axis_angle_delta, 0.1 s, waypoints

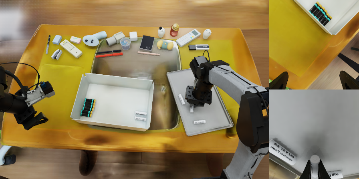R 332 -256 23, -14 4 -99, -30 -95 0, 13. L 291 348 165, 16 -24 -96, -84 -54 0, 91. Camera 36 21 818, 44 -3 -90, -6 -100 0

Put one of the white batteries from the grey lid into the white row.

right position: 2.0 3.5 5.2; rotation: -0.13 -0.35 0.93 15.8; gripper: 0.0
left position: 0.0 0.0 0.0; rotation: -0.29 0.95 -0.10 0.2; gripper: 9.2
